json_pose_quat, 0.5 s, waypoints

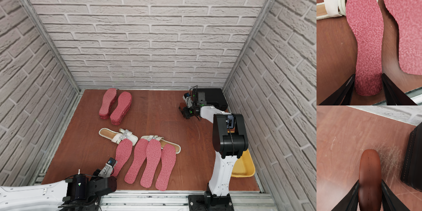R 511 -252 51, 57 23 -79, 37 -93 0, 43. L 114 183 24, 52 -11 -85, -40 -91 -13, 56. Camera -52 -57 802, 63 -1 -78, 0 -100 1
{"right": {"position": [0.511, -0.252, 0.051], "rotation": [0.064, -0.928, -0.178, -0.319], "gripper": 0.043}, "left": {"position": [0.114, 0.183, 0.024], "rotation": [0.007, -0.936, 0.217, -0.276], "gripper": 0.056}}

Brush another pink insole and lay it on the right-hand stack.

{"right": {"rotation": [0.064, -0.928, -0.178, -0.320], "gripper": 0.028}, "left": {"position": [0.169, 0.181, 0.089], "rotation": [-0.051, -0.940, 0.190, -0.278], "gripper": 0.045}}
